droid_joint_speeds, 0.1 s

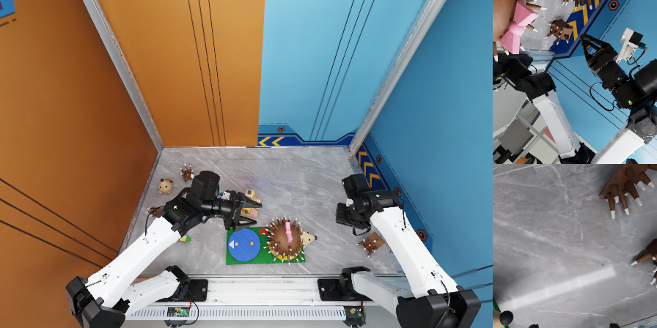R joints 6 62 60 -74 9 23, 200 -308 174, 23 -14 -96, -31 -95 6, 42. L joints -37 60 58 -31 46 -98, 162 30 305, 3 -93 -38, 56 -30 78, 56. Camera -124 56 884, 65 0 -76, 0 -100 -1

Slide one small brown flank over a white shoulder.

[-0.47, -0.16, -0.09, 0.01, -0.02, -0.07, 0.57, 0.00, 0.00, 0.00, 0.00, 0.00, 0.00, 0.43]
